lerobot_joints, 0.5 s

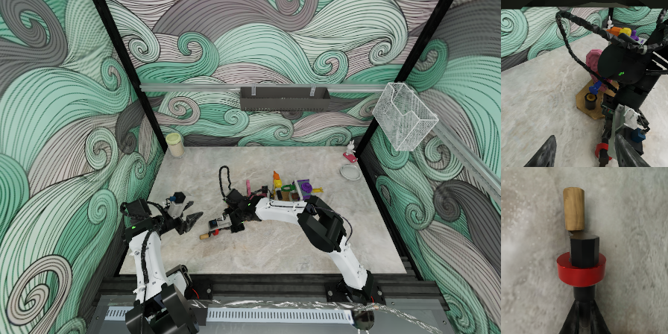R joints 57 131 94 -23 -19 -53, 242 185 19, -2 58 -82, 90 36 24, 11. L joints 33 52 36 -46 66 60, 232 273 194, 66 -66 -36, -71 -71 0, 59. Camera -132 66 861, 65 1 -76, 1 -100 0
{"right_j1.pos": 57.2, "right_j2.pos": 130.9, "right_j3.pos": 94.3, "right_j4.pos": -23.1, "right_j5.pos": -18.9, "right_j6.pos": -52.9, "right_grip.pos": 12, "left_j1.pos": 33.4, "left_j2.pos": 52.3, "left_j3.pos": 35.8, "left_j4.pos": -46.0, "left_j5.pos": 66.2, "left_j6.pos": 60.1, "left_grip.pos": 62}

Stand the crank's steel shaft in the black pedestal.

{"right_j1.pos": 57.1, "right_j2.pos": 128.7, "right_j3.pos": 96.8, "right_j4.pos": -28.0, "right_j5.pos": -19.2, "right_j6.pos": -53.4, "right_grip.pos": 0, "left_j1.pos": 33.4, "left_j2.pos": 52.3, "left_j3.pos": 35.8, "left_j4.pos": -46.0, "left_j5.pos": 66.2, "left_j6.pos": 60.1, "left_grip.pos": 63}
